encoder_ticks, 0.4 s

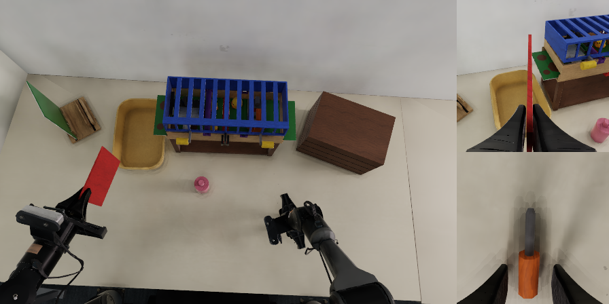R joints 14 102 -45 2 36 -96, 259 -222 13, 0 2 -100, 95 32 1, 35. L joints 28 49 -46 -53 49 62, 275 290 333, 88 -21 -42, -23 -97 0, 4. Camera 195 -3 1002, 28 -2 -96, 5 -100 3
2211,3206,1534,2075,2459,955,35,2364,2602,1528,1443,2600,2759,4

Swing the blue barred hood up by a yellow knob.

2209,3118,1477,2071,2607,962,36,2364,2602,1528,1443,2600,2759,0
